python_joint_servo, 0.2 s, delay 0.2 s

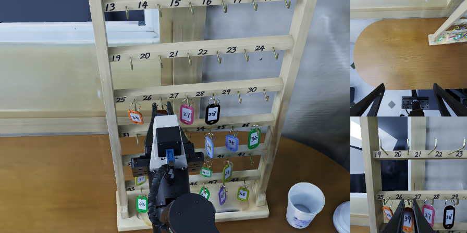R joints 36 106 67 62 28 -12, 472 17 360, 93 10 34, 10 -99 1, 18. L joints 14 77 99 -84 6 12, 272 278 321, 48 1 -88, 1 -100 -1, 93. Camera -4 4 949, 62 -1 -78, 0 -100 1
right.servo_j([0.632, 1.857, 1.168, 1.085, 0.492, -0.201])
right.gripper.move(0.018)
left.servo_j([0.241, 1.338, 1.720, -1.466, 0.102, 0.209])
left.gripper.move(0.093)

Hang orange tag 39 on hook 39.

right.servo_j([0.636, 1.727, 1.237, 0.650, 0.493, -0.081])
right.gripper.move(0.014)
